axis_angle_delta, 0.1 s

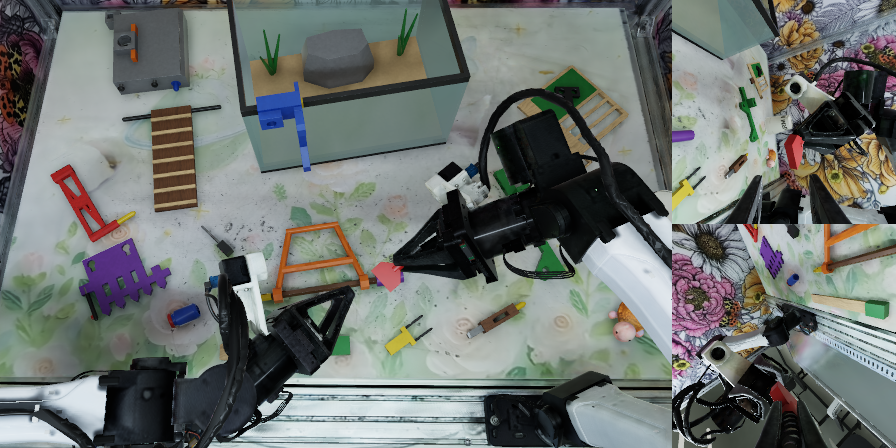R 176 -69 239, -19 86 -48, -33 -52 -79, 12. L 129 11 238, 69 -70 -18, -12 -35 93, 35. Camera -1 3 844, 34 2 -94, 1 -100 -2

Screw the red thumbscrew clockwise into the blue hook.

right position: -0.5 0.7 0.8; rotation: 0.51 0.85 0.10 5.3; gripper: 0.0
left position: -0.3 -1.0 1.7; rotation: -0.97 -0.15 -0.17 16.0; gripper: 3.5
